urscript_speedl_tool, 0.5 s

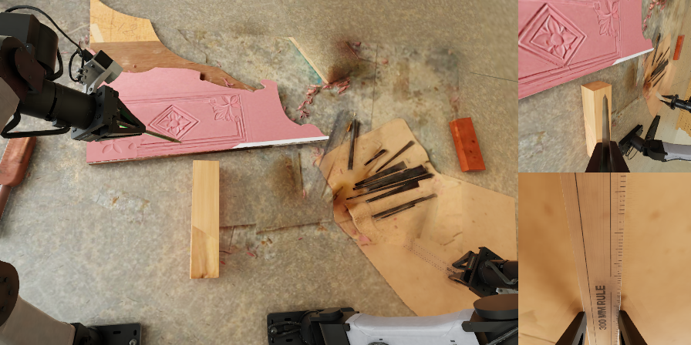R 593 696 -31, -4 100 -1, -56 -3 -83, 31. L -156 521 232, 67 73 8, 73 -68 3, 7. Camera 712, 13 95 29, 99 -14 0

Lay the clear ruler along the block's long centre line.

speedl(in_tool([0.000, 0.001, 0.000, 0.01, 0.00, 0.00]), a=5) # right
rq_move(212) # right
speedl(in_tool([0.000, 0.000, 0.000, 0.00, 0.00, 0.00]), a=5) # left
rq_move(255) # left
